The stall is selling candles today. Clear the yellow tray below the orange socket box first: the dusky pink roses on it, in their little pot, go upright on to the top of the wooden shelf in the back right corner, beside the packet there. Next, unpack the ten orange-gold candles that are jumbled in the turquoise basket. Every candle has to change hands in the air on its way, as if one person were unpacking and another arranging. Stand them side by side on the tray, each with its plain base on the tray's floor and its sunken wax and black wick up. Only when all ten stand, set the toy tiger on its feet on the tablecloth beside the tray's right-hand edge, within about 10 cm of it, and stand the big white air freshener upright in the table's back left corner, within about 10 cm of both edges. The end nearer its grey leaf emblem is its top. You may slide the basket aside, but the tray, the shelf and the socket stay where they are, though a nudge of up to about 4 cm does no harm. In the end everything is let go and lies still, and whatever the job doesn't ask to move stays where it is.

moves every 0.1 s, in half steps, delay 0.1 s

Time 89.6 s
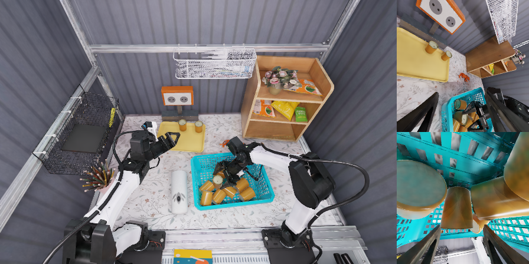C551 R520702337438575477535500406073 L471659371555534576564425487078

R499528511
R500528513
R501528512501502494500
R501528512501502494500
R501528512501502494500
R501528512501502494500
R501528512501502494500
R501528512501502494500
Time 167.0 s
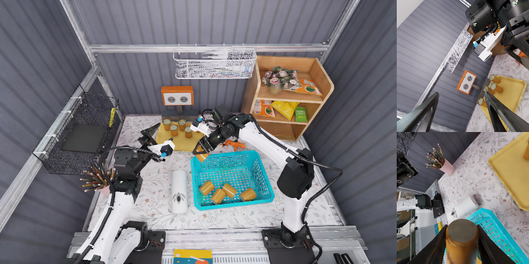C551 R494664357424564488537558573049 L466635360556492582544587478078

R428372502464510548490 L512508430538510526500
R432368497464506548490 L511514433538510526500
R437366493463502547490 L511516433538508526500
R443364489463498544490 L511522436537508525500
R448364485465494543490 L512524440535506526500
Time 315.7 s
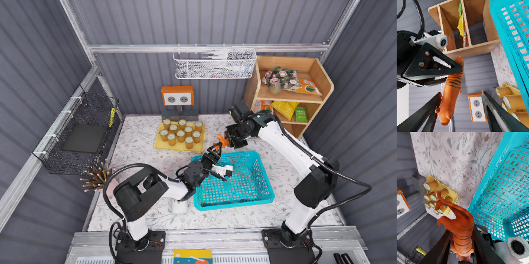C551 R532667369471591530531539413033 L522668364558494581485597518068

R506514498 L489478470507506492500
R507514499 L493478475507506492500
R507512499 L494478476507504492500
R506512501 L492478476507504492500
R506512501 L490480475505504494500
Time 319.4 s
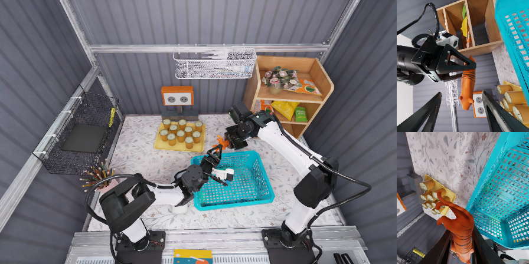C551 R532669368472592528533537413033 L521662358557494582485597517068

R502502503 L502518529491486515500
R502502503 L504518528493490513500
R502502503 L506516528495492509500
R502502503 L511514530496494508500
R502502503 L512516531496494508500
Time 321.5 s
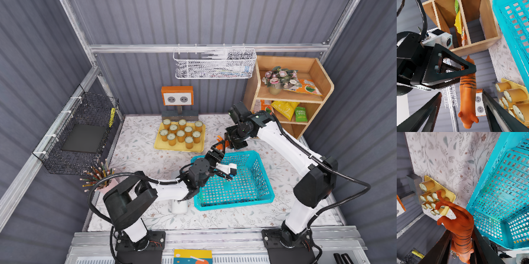C551 R532669368472592528533536413033 L524663363553501585478597512068

L500506513
L499504511
L500504510
L500504510
L499504511
L499504511
L499504511
L500504510
L500504510
L500504510
L499506511
L499506511
L499506508
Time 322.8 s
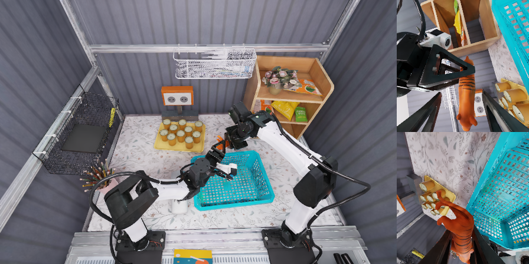C551 R532669368472592528533536413033 L524664363553501585478597512068

L498504507
L499504506
L500502503498498501495
L500500500500500500495
L500500500500500500490
L500500500500500500490
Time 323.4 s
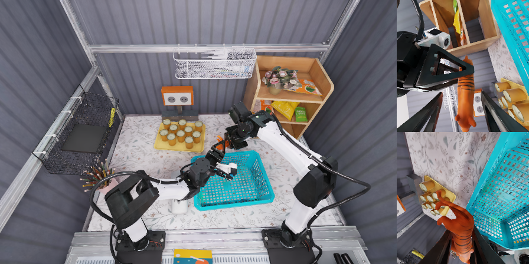C551 R532669368472592528533536413033 L524664364552501585478597512062

L500500500500500500490
L500500500500500500490
R500498500500500500514 L500500500500500500490
R500500500500500500514 L500500500500500500490
R499500498500500500510 L500500500500500500490
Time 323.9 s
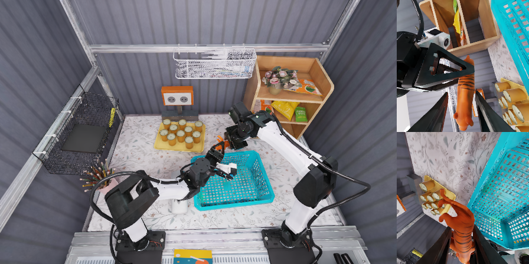C551 R532669368472592528533536413041 L524664364552502585477597512043

L500500500500500500490
L500500500500500500490
L500498500500500497490
L502496499500500497490
R498502497 L502494499500500497490
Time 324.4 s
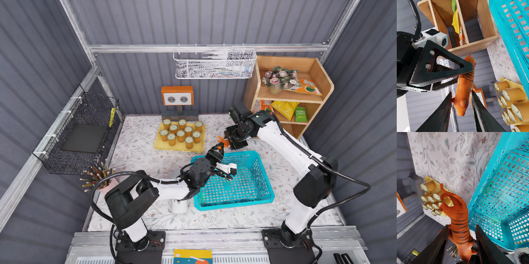C551 R532669369473592529533537413046 L524665364552502586477597511031

L502496499500500497495
R498502497 L502494499500502497495
R498502497 L502494499500502497495
R498502497 L502494499500502497505
R503484490 L502494499
R509466485 L502494499
R519444475500490497500 L498498507497500492500
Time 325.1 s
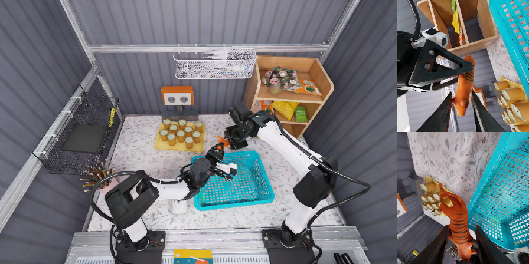C551 R532668369473592529533537413046 L524665364552503586477597511031

R528430468502482493500 L492502516491498489500
R533452467505470486500 L483508533481496482500
R534478466505460481500 L477514546473496475500
R533500467506454478500 L473520554465494469500
R529502469508450478500 L473526554461496467500
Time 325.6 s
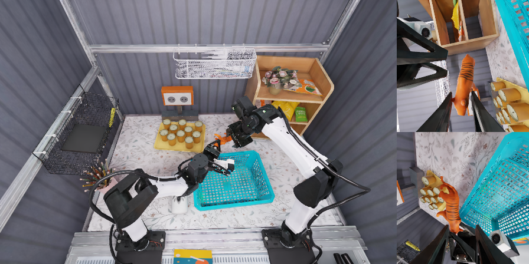C551 R534661365473593526547536420046 L520665369550505587484599504030

R529504472510448480495 L475534550457496465500
R529506472511446479495 L474538548456494466500
R529506475511446479500 L472538545455494464500
R528506474510446480500 L469538542456492463500
R529506475511446481500 L466538541456490463500
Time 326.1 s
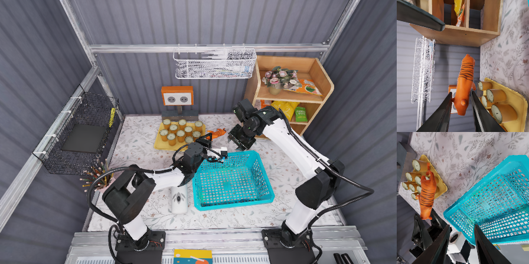C551 R537664362476595522574533441042 L512668380546515587505598481030

R529506475510446480500 L467538539456490463500
R529506475511446481500 L468536537456488463500
R527504476511446481500 L473534536458488462500
R529508475511446481500 L487534535458486462500
R530506477511446481500 L498536537458486462500
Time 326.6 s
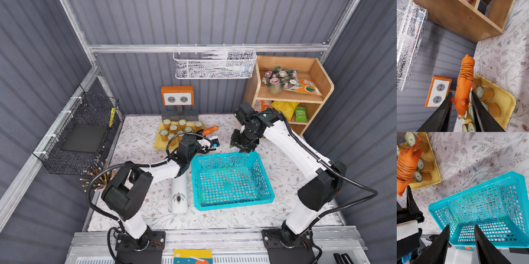C551 R539667359478596518592526470042 L504672389542525587529587461030

R531506478511446481500 L515534536458484462500
R530506479511446481500 L522534538458482462500
R531506478508444481500 L527534538458480462500
R531508478508444481500 L528538536457478465500
R533508477508444481500 L529540534457476465500
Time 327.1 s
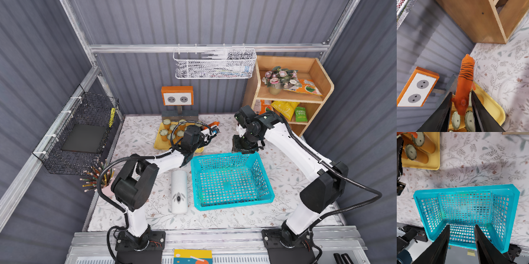C551 R542670356481597515598519503042 L507676398541535585552567448030

R533510474508446481500 L529542531459476466500
R532508473507444482500 L525544529459474466500
R532506473508444484500 L524546527460472468500
R532508475506444485500 L524546524460470468500
R532508473505444484500 L524546522459468471500
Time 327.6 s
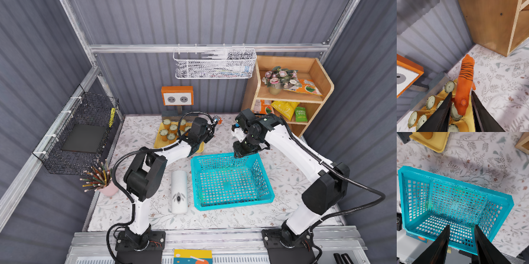C551 R545673353484598512592511537042 L513680406538544581572541444030

R530508474505444484500 L525554519461466472500
R531510471505444484500 L523562517461466472500
R532510470503444485500 L515586509468470479500
R532508470503444485500 L507606502473476485500
R527504476501460489500 L500584497482484493500
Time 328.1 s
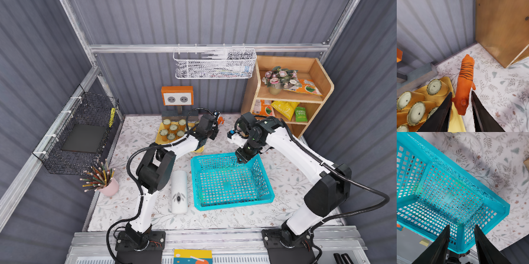C551 R547675350487599509575504566042 L518689411534553578586516452030

R527506476501460489500 L500572497490490497500
R528508474500456487500 L500558497497494500500
R531510468500450487500 L500554497
R531510468500448487500 L499560496
R533510467500446487500 L499552496
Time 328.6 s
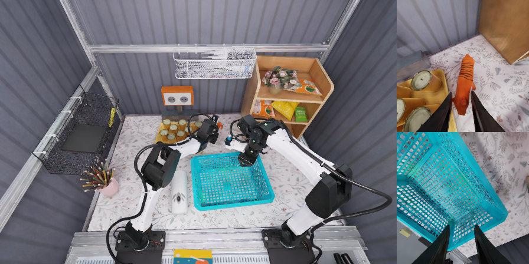C551 R549677348489599507556501583042 L518698412532557576589510455030

R533510467499444488500 L501536494
R533510467499444488500 L499524496
R533512467499444488500 L499520493
R533512467497442487500 L498522491
R533514467496442488500 L498522491
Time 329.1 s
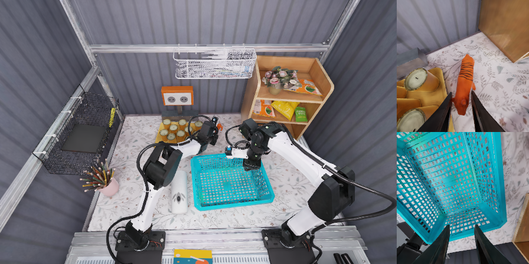C551 R552680345492600504522498598042 L518702412532557576589510455030

R539538472497448490500 L498522491
R546556474495456491500 L498522491
R541554481497466492500 L498522491
R532546493501478494500 L497522492
R525538496503486498500 L498520494
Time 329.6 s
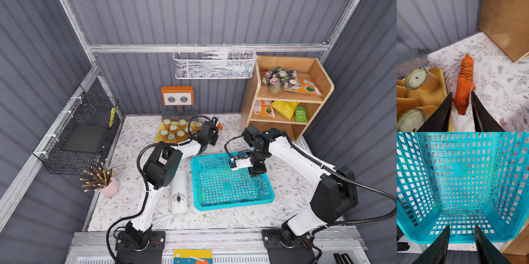C551 R558689341496600499494501600042 L518702412532557576589510455030

R525538493502492496500 L499516496
R525532493 L498512497
R522524493 L499512498
R521516491 L498512497
R520514487 L499512498
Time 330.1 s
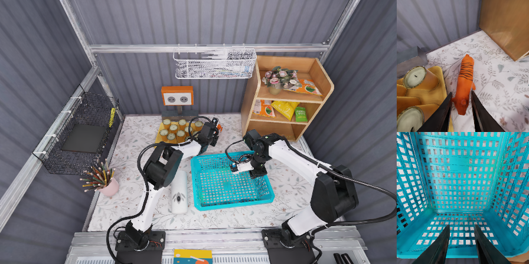C551 R560696342496600500490500599042 L518703411531557576589511456030

R520514487 L499512498
R522516483 L498512497
R522516483 L498512497
R522512483 L499512498
R518506484 L499512498
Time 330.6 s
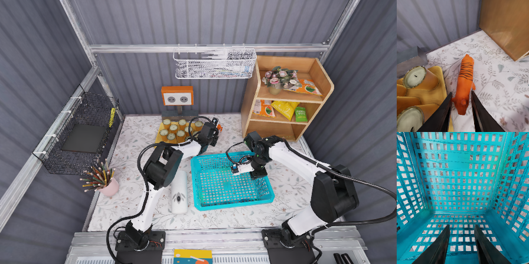C551 R561699342495600500489499599042 L518703411531557576589511456030

R516502485 L499512498
R515500483 L499512498
R516500482 L499512498
R518500481 L500510497
R518500481 L500508497
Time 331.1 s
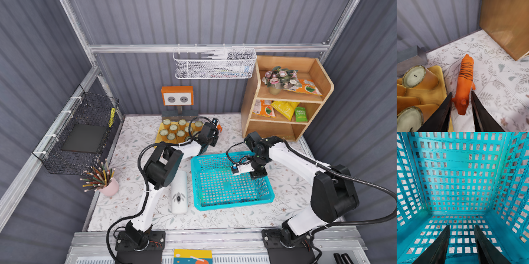C551 R561700343495600501489498599042 L518704411531557576589511456030

R517500479 L500504497
R517500479496502495500
R517500479496502495500
R517500479496502495500
R517502479496502495500
R517502479496502495500
R513500485
R512500486
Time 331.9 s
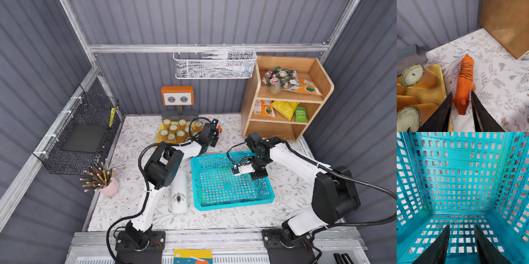C551 R562700342495600501489498599042 L518705411530558576589511456030

R512500486
R512500486
R512500486
R512500486
R510500490
R508500491
R505502494
R504502495
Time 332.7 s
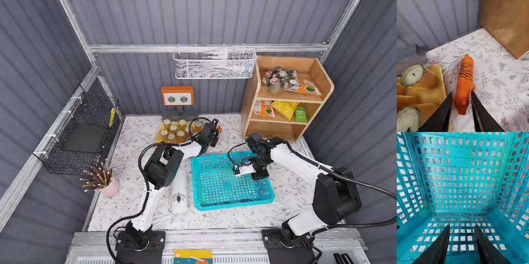C551 R563699341496600501490498599042 L518705411530558576589511456030

R502502496
R502500496
R502500496
R513502497
R524502499
R541504501
R550504502
R551506501
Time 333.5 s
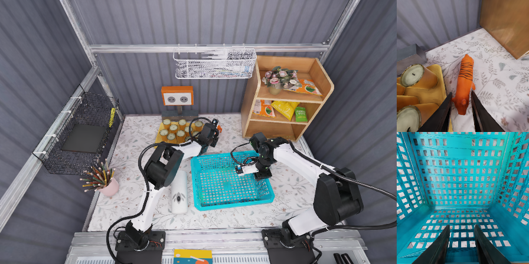C551 R567700342497600501492499600042 L518705411530558576589511456030

R550506502499494498500
R541506501499494498500
R531506501499494498500
R512488499499494498500
R495468496499494498500
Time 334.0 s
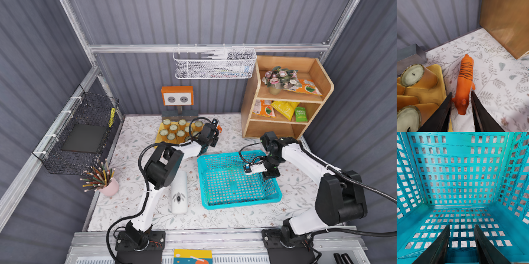C551 R576700342496600501492499600042 L518705411530558576589511456030

R482440496500498500500
R473416501503502500500
R466412499506504501500
R475428494510518503500
R487446493512532503500
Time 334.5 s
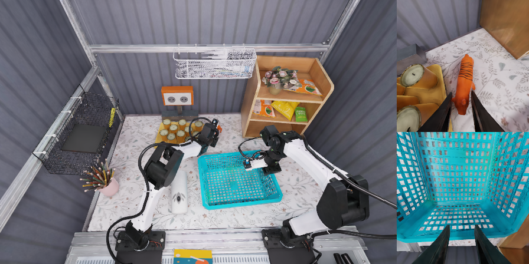C551 R573690344496600504491496600042 L518705411530558576589511456030

R496462498516542505500
R498472507521546507500
R497480512523548510540
R498488517524548512540
R498486520527548515530
